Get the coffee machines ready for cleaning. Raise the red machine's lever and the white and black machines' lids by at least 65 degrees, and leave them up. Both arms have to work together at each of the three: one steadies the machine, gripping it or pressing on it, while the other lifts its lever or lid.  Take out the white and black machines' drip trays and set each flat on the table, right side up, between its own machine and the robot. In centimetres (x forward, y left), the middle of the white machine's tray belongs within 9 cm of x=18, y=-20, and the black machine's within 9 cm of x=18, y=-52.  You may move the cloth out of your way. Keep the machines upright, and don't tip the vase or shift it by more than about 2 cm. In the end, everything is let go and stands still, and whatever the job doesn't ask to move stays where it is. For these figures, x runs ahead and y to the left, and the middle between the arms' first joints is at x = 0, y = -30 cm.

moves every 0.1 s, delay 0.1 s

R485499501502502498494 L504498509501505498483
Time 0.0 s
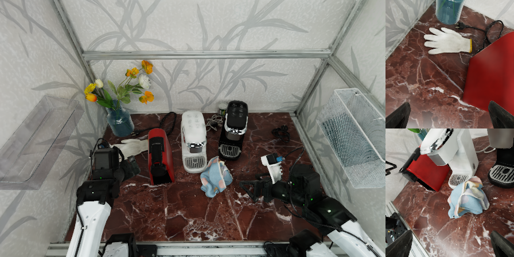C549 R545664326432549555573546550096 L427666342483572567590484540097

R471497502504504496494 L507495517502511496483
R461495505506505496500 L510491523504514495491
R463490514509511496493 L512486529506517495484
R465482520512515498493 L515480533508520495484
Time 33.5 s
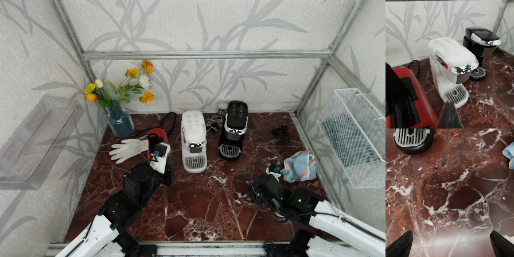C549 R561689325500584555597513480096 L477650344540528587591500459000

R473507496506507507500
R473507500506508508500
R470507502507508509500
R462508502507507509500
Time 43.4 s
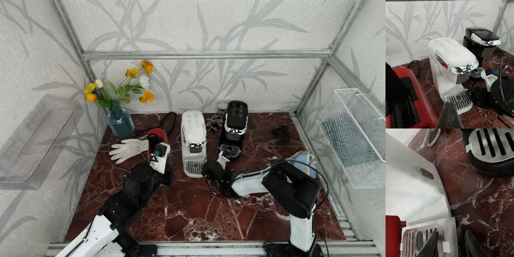C549 R514710367481563576580555475032 L477650344540528587591500459000

R493467501
R490468504501499505500
R487469507504499508500
R485469508505499509500
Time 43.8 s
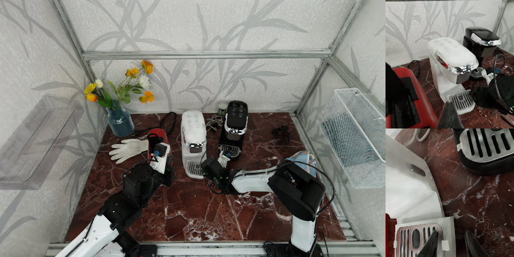C549 R516709365487570571584546470032 L477650344540528587591500459000

R484469509506499510500
R483468509506499510500
R483469510507499510500
R483470511507500510500
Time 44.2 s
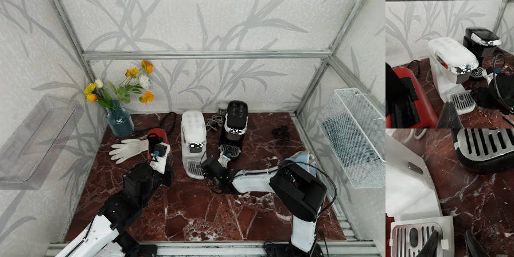C549 R517709364487571569584544470032 L477650344540528587591500459000

R484471512508500510500
R485472513508501509500
R488477511508501508500
R491484509506501506500
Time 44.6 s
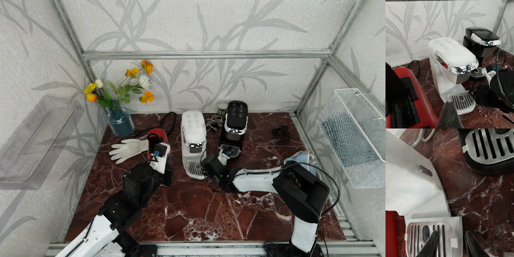C549 R515705365483569570583549472032 L477650344540528587591500459000

R495492505504501504500
R499496503
R500498502
hold
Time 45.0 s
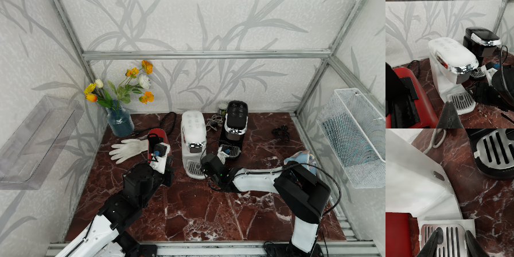C549 R512702367480566573580554474032 L477650344540528587591500459000

R502501500
R502502500
R502502500
R502502499
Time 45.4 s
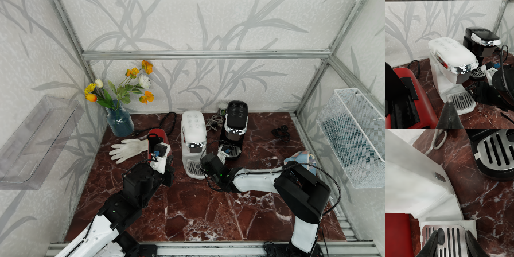C549 R512702367480565573580554474032 L477650344540528587591500459000

R502502499
R502502499
R501502499
R501502499
R500502498503493496500
R500501497507486494500
R499501496510480492507
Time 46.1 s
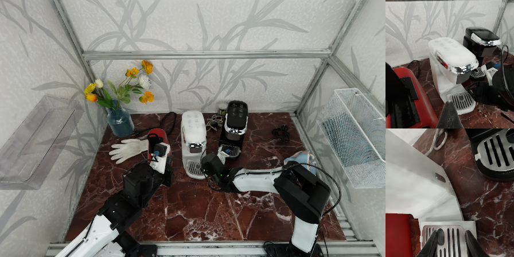C549 R513702367480564574581554476032 L477650344540528587591500459000

R496498497512477492507
R491494499514474493510
R490491500515473493507
R491491501515473493509
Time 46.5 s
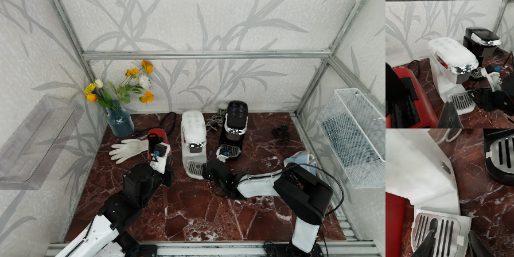C549 R513704364471560575588547497042 L477650344540528587591500459000

R490490501515473493506
R490490500515473493508
R490490498516472493506
R491492497516472493509
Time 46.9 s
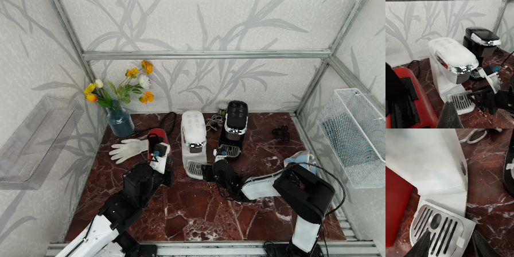C549 R512704363458554573590538523052 L477650344540528587591500459000

R491492496516472493506
R490493496515472493509
R491494495515471493506
R491496494515471492509
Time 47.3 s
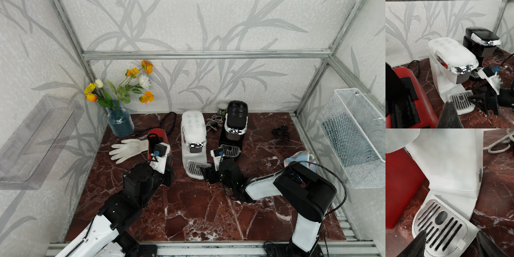C549 R511702363446549569584527547063 L477650344540528587591500459000

R493499493515471492506
R492501491514471491508
R493503490514471491506
R493506489513471491509
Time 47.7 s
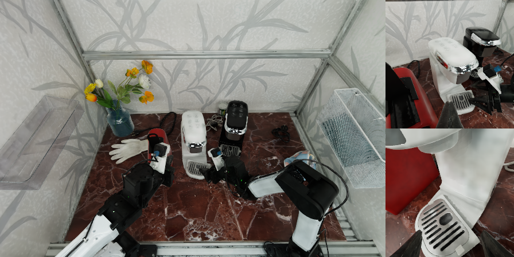C549 R510700362434544561572513568073 L477650344540528587591500459000

R493506489513471491506
R493507489513471491509
R493507490513471491506
R493509490512471490508
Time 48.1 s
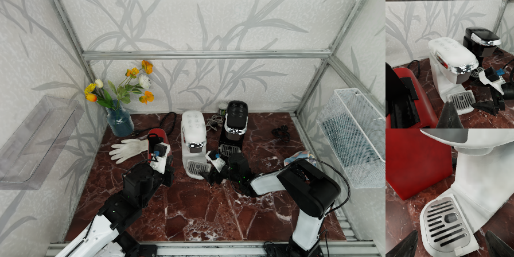C549 R509699361425543551555497584084 L477650344540528587591500459000

R494510489511471490506
R495512488511470490509
R497514487510470490506
R498515488506477492500
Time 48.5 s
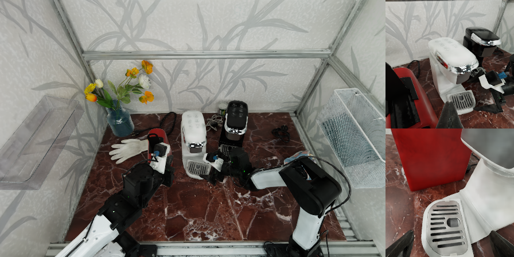C549 R508698360419543539533480592094 L477650344540528587591500459000

R499515488501484495500
R500514489498490497500
R500513491497493498500
R500511494497494499500
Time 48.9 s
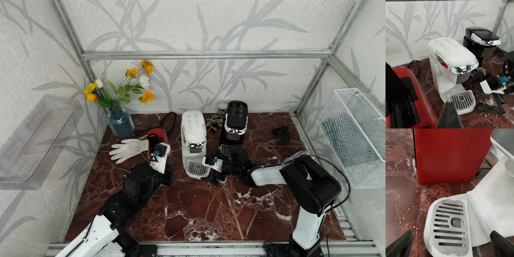C549 R508699359417546531520473594096 L477650344540528587591500459000

R500510495497495500500
R500508496497496500500
R500505498498498500500
hold
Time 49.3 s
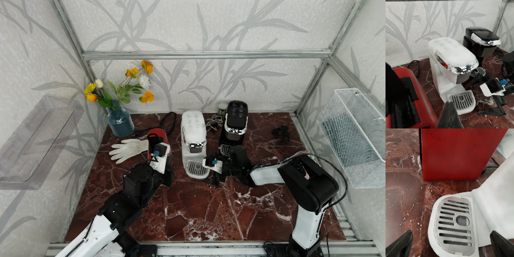C549 R508702357416548527516475595096 L477650344540528587591500459000

hold
hold
hold
hold
